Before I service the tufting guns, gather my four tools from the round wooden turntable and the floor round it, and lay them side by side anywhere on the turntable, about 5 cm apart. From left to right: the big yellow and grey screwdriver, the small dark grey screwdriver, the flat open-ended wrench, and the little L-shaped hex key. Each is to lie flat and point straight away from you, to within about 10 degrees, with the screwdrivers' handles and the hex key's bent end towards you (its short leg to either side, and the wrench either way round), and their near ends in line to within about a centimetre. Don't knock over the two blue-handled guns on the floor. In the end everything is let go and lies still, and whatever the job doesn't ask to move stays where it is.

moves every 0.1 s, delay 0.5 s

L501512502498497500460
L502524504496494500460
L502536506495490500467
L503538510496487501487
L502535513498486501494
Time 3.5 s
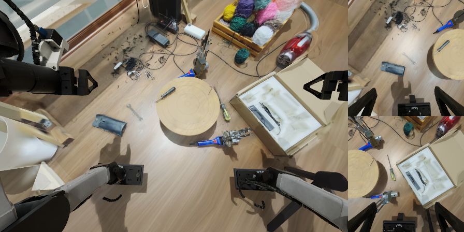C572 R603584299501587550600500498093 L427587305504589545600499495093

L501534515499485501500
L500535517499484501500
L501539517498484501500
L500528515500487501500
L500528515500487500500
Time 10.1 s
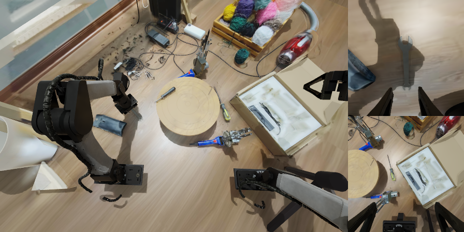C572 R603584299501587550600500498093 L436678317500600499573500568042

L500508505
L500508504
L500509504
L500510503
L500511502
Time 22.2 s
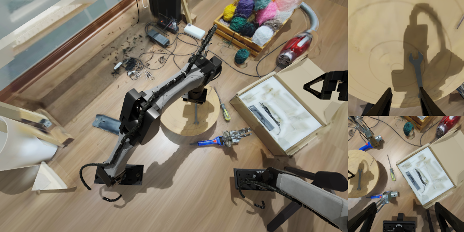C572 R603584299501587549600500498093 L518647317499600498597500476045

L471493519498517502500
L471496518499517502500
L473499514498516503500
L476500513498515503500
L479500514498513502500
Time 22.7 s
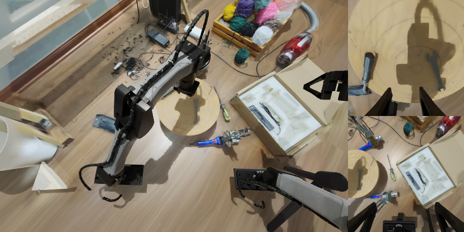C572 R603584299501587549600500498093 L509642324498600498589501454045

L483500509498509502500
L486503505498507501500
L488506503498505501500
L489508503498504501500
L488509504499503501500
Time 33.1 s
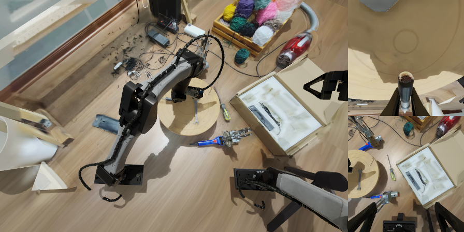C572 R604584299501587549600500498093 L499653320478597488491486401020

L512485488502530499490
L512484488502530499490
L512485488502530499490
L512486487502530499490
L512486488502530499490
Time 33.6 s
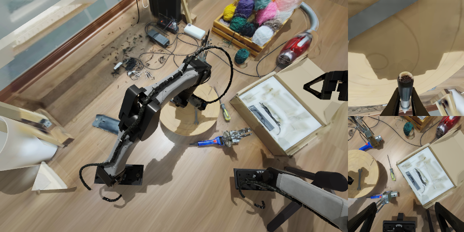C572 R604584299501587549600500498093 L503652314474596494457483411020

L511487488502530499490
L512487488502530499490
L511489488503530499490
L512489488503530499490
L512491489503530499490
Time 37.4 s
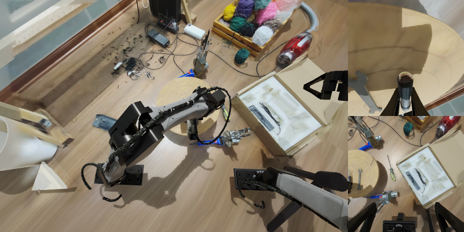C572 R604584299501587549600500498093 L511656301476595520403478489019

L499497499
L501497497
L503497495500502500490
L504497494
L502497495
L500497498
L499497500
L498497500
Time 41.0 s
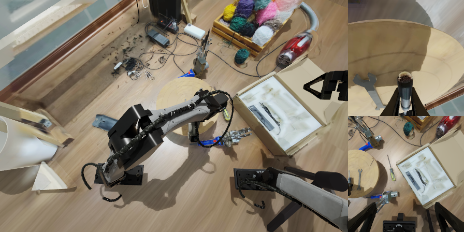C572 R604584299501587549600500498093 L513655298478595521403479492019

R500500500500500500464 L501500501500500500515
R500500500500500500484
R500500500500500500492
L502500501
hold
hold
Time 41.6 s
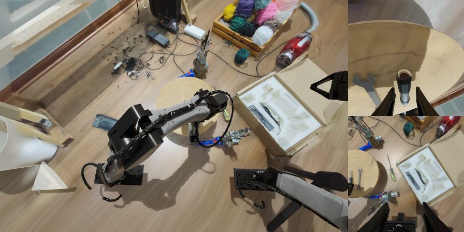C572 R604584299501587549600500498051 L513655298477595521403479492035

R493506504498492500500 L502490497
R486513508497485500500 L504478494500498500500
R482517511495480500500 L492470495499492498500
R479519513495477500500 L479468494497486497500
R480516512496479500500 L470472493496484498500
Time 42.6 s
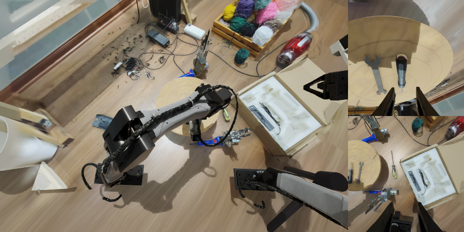C572 R600588301494589545599499514039 L512645299479596521403482486035

R480514509497480500500 L460497497495482495500
R479515509497479500500 L461497498495481494500
R479515509497479499500 L460499498495481494500
R480513509497479499500 L461499498495482494500
R480513509498479499500 L461499498496482494500
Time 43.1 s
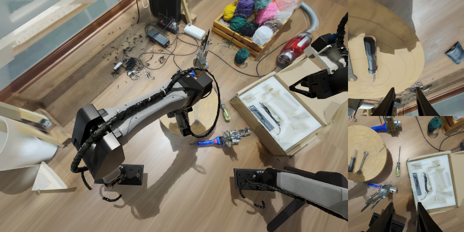C572 R595594305486591538593499537039 L495638300478597513408484464035

R480512510498479500500 L462499498496483493500
R480509509499480500500 L463500498496483493500
R480508510499480499500 L463499498497483493500
R479509509499479499500 L463499498497483493500
R480509509498480499500 L465500498497485493500
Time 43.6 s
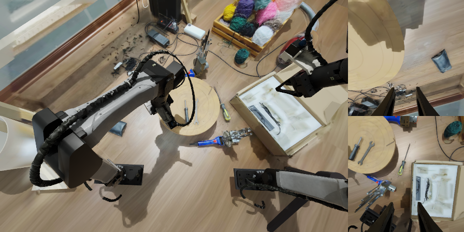C572 R589600309480594529582500557039 L478634302482598506418489443035

R481510508498479499500 L464499499497485493500
R481511508498479499500 L464500498497485492500
R481510506498480499500 L466500498497486492500
R479512507497477498500 L466500497497487492500
R477514508497475497500 L468500498498488492500
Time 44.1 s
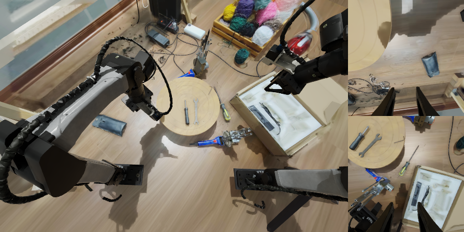C572 R583606312477595521567500574039 L460631304488599502434494425035

R476518508497473496500 L481502498498492494500
R476520507496472495500 L494502498499497495500
R478520507496471494500 L504502498499501496500
R479519508497471493500 L507502498499502496500
R480520505497471493500 L506502498499502496500
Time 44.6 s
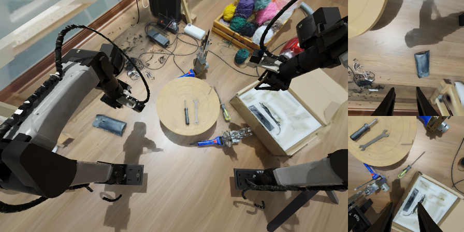C572 R577611318476596514547499588039 L443629306494600500453497412035

R481520504497471492500 L506502499499501496500
R481520504497471492500 L505502499499501497500
R482520505497471492500 L505502500500501497500
R482521504497471492500 L505502500500501497500
R483522504497471492500 L505502500500501497500
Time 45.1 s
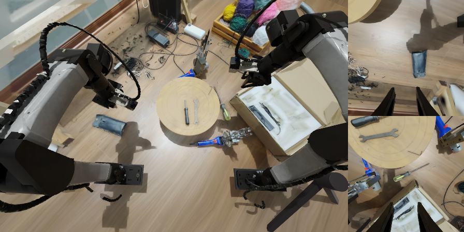C572 R567619324478598505515498599039 L438628306496600499459497409035

R483522503497471492500 L505502500500501497500
R483523503498471492500 L505502500500501497500
R484523502498471492500 L505502500500501497500
R484524503499471492500 L504502500
R485523504500473493500 L503502500
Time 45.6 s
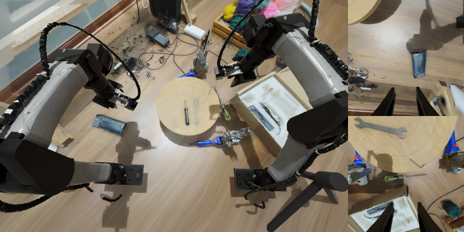C572 R559627330486599500480497598039 L439628305497600498459497409035

R488522504500475493500 L502502500
R490519504500479494500 L501502500
R494512502499485496500 L501502500
R497511500499489496500 L500502500
R498511498498492497500 L500502500
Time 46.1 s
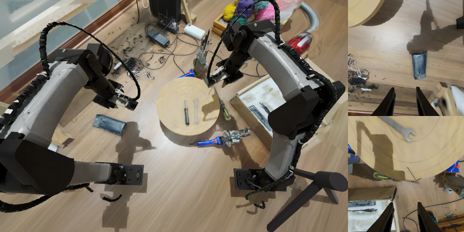C572 R552635334493600498449498586039 L439628305499600498458498409035

R497513497498493497500
R496516495497493497500
R496518494496493496500
R497520492496494496500
R498520492495495496500
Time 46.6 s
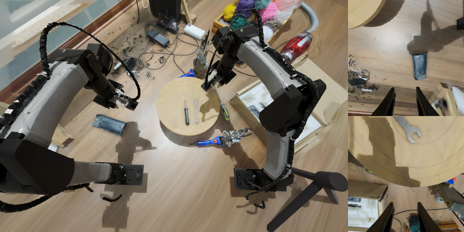C572 R549640336497600500433498574039 L440629305499600498458498409035

R500516491495496497500
R500511492496497497500
R501510491495497497500
R501509490495498497500
R501509490495498497500
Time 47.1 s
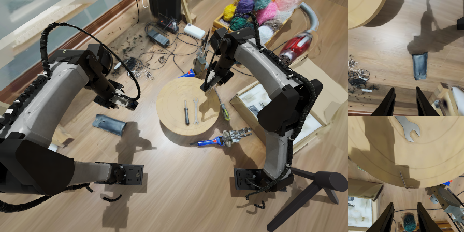C572 R547643338498600503429497570039 L440629305499600498458498409035

R501509490495498497500
R501509490495498497500
R501509490495498497500
R501509490495498497500
R501509490495498497500
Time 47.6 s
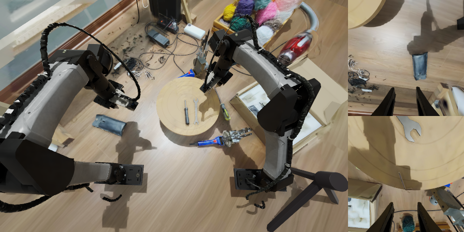C572 R547644338498600503427496569039 L440629305499600498458498409035

R501509490495498497500
R502508490495499497500
R502505492496500498500
R503501494497500499500
R502501495
R502501495
R502501495
R502501496
R502501495
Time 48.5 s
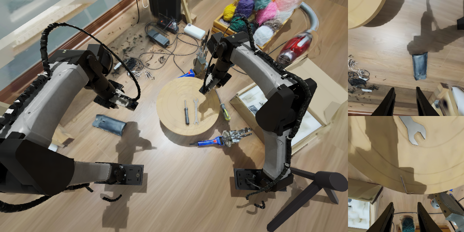C572 R547646337500600501426500567039 L440629305499600498458498409035

R502501495
R502501496
R502500496
R502500496
R502500496
R502500496
R502500496
R501503497
R501506497
R501509498
R501511499498502499500
R500511501
R499511501
R499510501
R499510501
R499511501
R499511501
R499511502
R499510502
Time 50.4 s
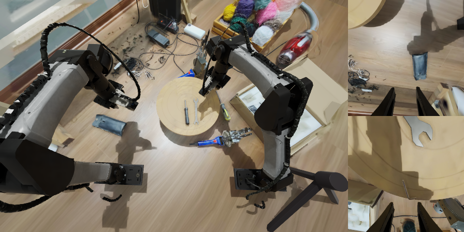C572 R547650336501600498426502567039 L440629305499600498458498409035

R499511502
R499509501
R499507502
R499508501
R499509501
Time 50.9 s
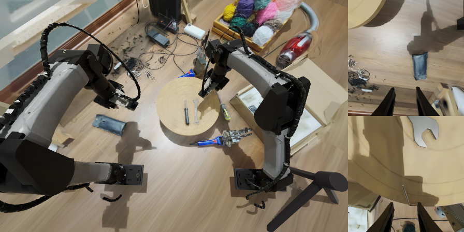C572 R547654336501600498426502567039 L440629305499600498458498409035

R500510500
R499509501
R499509501
R500500500500500500500
hold
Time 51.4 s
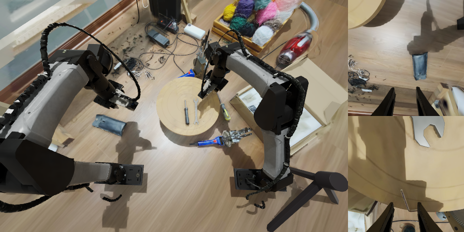C572 R547657336501600498426502567039 L440629305499600498458498409035

R500499500
R500498500
R500497500
R500496499
R500496499
R500496499
R500496499500500500461
R500495499500500500461
R500495499500500500484
R500495499
R500495499
R501495499
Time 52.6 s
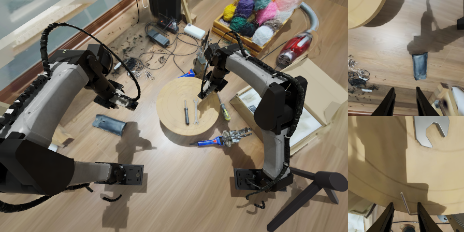C572 R547658336501600498426502567028 L440629305499600498458498409035

R500496500
R500496500
R500497501
R500499501
R500500500
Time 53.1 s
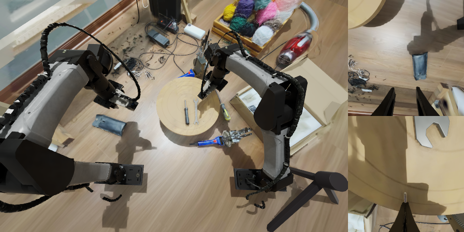C572 R547658336501600498426502567002 L440629305499600498458498409035

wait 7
R499492498500504500499
R499485496500507500499
R498482492500515500499
R497479489500522500499
R497478487501527500499
R497478486501530501499
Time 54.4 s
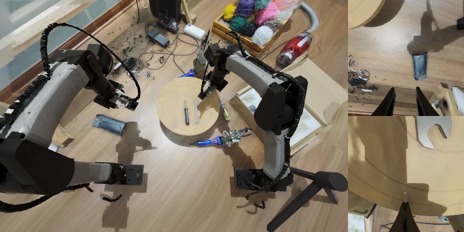C572 R547658335501600498426502567002 L440629305499600498458498409035

R497480486501531501499
R497482487502532501499
R495484488502532501499
R494484489503532502499
R493484491504532502499
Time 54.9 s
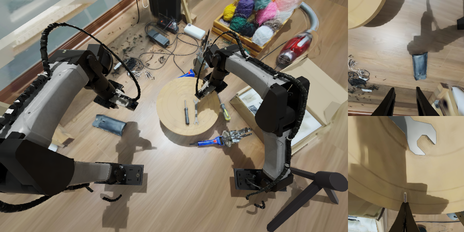C572 R546656332502600496440504580002 L440629305499600498458498409035

R493485491504532502499
R492485492505532502499
R492486492505532502499
R492487492505533502499
R492487493505533503499
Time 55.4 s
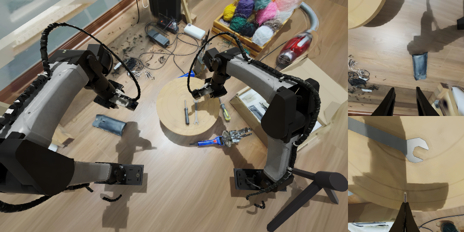C572 R546654325503600494471507595002 L440629305499600498458498409035

R493487493505533503499
R493487493505533503499
R492487493505532503499
R491488493505532503499
R490489493504532503499
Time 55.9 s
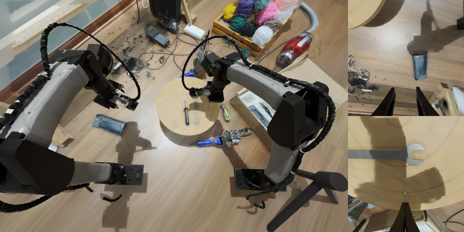C572 R545653318504600494506505600002 L440629305499600498458498409035

R491489493504533503499
R491489493504533503499
R491489492504533503499
R491489492505532503499
R490490493505532503499
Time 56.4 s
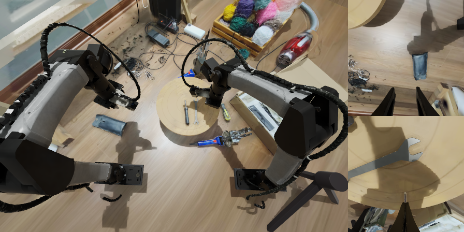C572 R544652313504600495541503591002 L440629305499600498458498409035

R491491493505533503499
R491491494505533503499
R491492494505533503499
R491492494505533503499
R491493494505533503499
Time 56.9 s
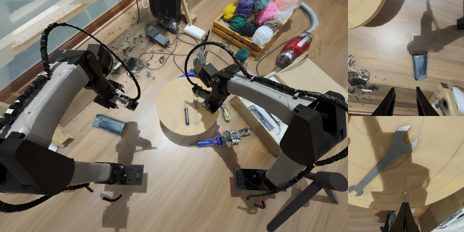C572 R542652306504600495570501571002 L440629305499600498458498409035

R491494495505533503499
R491495495505533503499
R491496497505532503499
R492495500504524503499
R492496504504518504499
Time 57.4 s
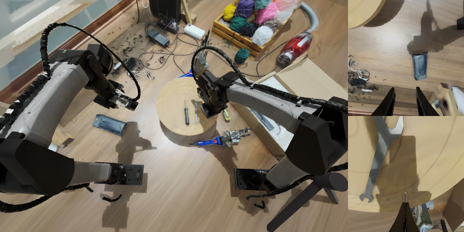C572 R541653300504600495591498542002 L440629305499600498458498409035

R492498505504513504499
R493500504504511504499
R493500504504509503499
R492500505504508504499
R492498506504507504499
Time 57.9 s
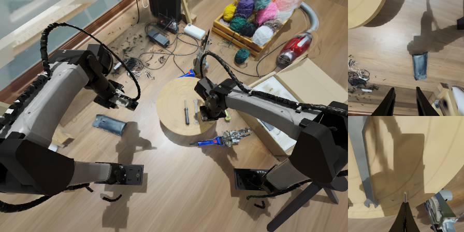C572 R540655296504600495599496511002 L440629305499600498458498409035

R493497506504505503499
R493497506503504503499
R494496506503503503499
R494496506503502503499
R494496506503502503499
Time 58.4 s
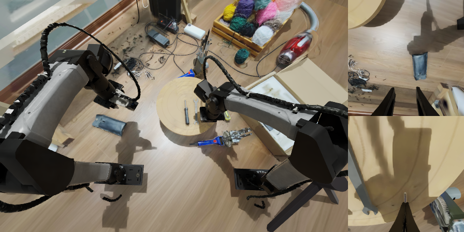C572 R539657295504600495600496501002 L440629305499600498458498409035

R494496506503502503499
R494496506503502503499
R494496506503502503499
R494496506503502503499
R495496505502501502499
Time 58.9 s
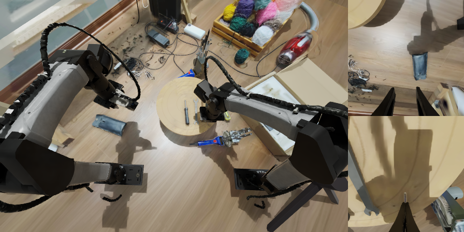C572 R539658295503600496600497498002 L440629305499600498458498409035

R496496504
R496496503
R496496503
R497496503
R497496504
R497496504
R497496504
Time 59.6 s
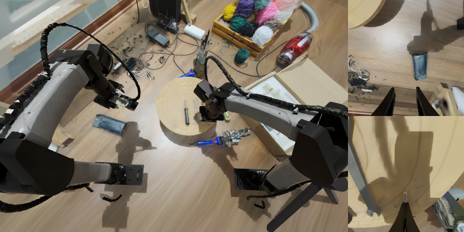C572 R539658296502600497600498497002 L440629305499600498458498409035

R497496504
R497496504
R497496504
R497496504
R497496504
R497496504
R497496504
R497496504
R498497503
R499498502
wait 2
R500499501501500501540
R500499501500500500540
R500499500500500500537
R500499500500500500512
R501499500500500500507
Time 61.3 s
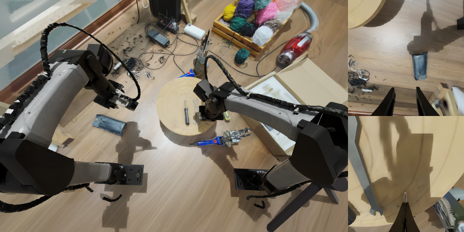C572 R538657296501600498600499497002 L440629305499600498458498409035

hold
hold
hold
R502489500
R504478500501499500500
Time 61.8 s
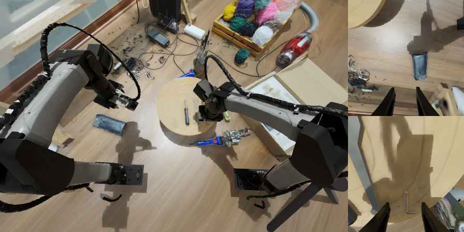C572 R538657297501600498600499497052 L440629305499600498458498409035

R518474504502497500500
R532475506503495499500
R539482506502494498500
R546494505501493496500
R549503502500491495500
R551506502500490495500
R550509506502489496500
R547511510504488497500
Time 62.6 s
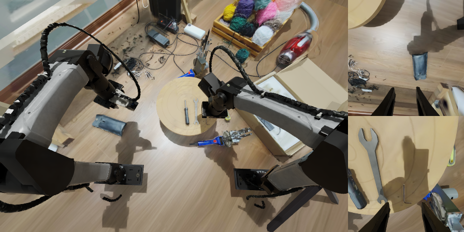C572 R540648300497600504600503498052 L440629305499600498458498409035

R543514511504488498500
R537524512504488498500
R532532513504488498500
R527536513505488499500
R519542513504488499500
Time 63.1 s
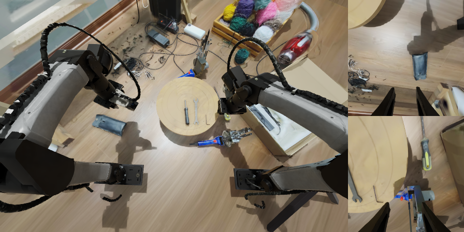C572 R558647302498600506600502503052 L440629305499600498458498409035

R511545511503489499500
R506545508502490499500
R504539506502492500500
R503528505502494500500
R502525504501496500500
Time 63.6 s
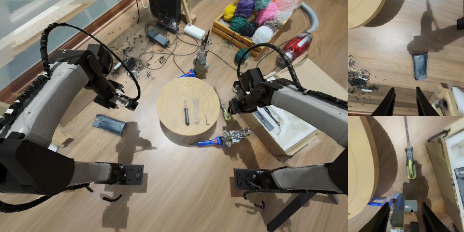C572 R572654307498599511599501513052 L440629305499600498458498409035

R502524501500497500500
R502526497498498500500
R503526495497498500500
R503525495497498500500
R503524494497498500500
